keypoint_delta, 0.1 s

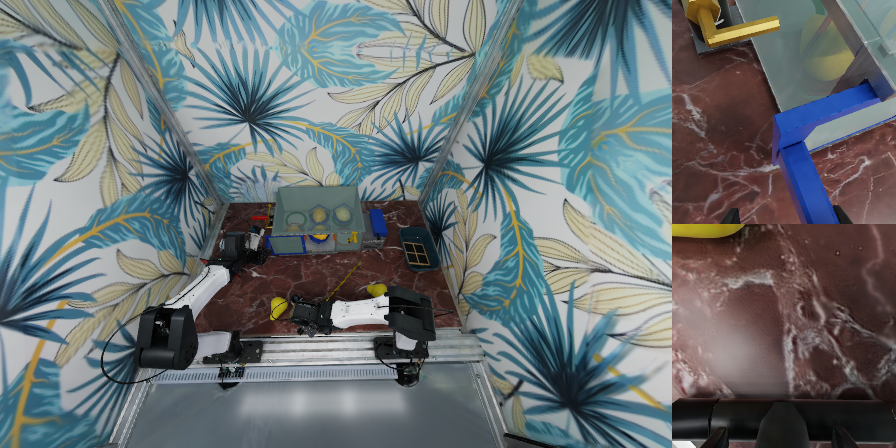R -72 885 204, -28 93 24, 65 0 76, 55. L -285 796 456, 26 71 66, 95 -7 -30, 48. Camera 923, 2 80 60, 100 -3 0

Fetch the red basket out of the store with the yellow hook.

R500500500503500503497500496 L499500504503498502495497505
